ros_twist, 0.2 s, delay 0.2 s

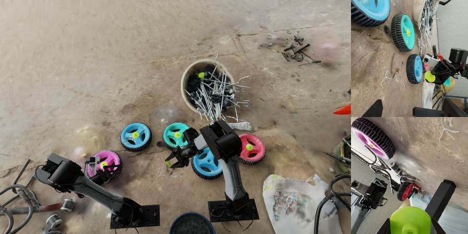R 248 57 172, -22 83 -52, -64 -52 -56, 43. L 221 323 198, 58 -75 -32, 1 -39 92, 70. Camera -130 34 1160, 56 -2 -83, -6 -100 -1

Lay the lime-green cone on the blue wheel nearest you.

right_twist: {linear: {x: 0.022, y: -0.251, z: -0.051}, angular: {x: -1.04, y: -0.96, z: 0.33}}
right_gripper: {position: 0.038}
left_twist: {linear: {x: 0.059, y: 0.146, z: 0.003}, angular: {x: 0.53, y: 0.89, z: 0.15}}
left_gripper: {position: 0.063}
